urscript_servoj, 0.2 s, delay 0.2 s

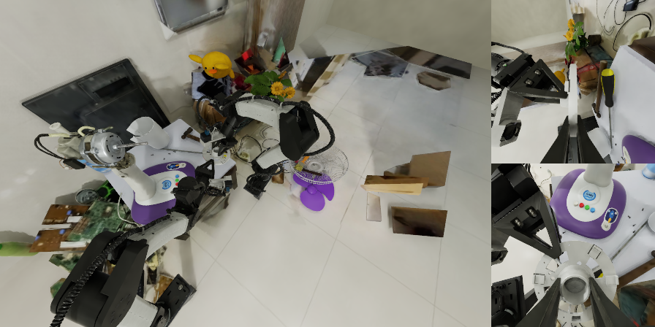R joints -9 66 49 -66 -38 -83, 202 -236 145, 19 60 -78, 97 -25 5, 39. L joints -70 112 49 53 -2 100, 185 -180 136, 37 -91 -16, 11 22 -97, 9. Camera -120 0 700, 29 -40 -87, -81 -58 0
servoj([-0.1500, 1.1436, 0.8582, -1.1595, -0.6668, -1.4424]) # right
rq_move(148) # right
servoj([-1.2211, 1.9541, 0.8634, 0.9257, -0.0321, 1.7425]) # left
rq_move(230) # left

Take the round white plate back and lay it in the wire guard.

servoj([-0.1500, 1.1436, 0.8582, -1.1595, -0.6650, -1.4424]) # right
rq_move(255) # right
servoj([-1.2204, 1.9452, 0.8514, 0.9291, -0.0314, 1.7426]) # left
rq_move(120) # left
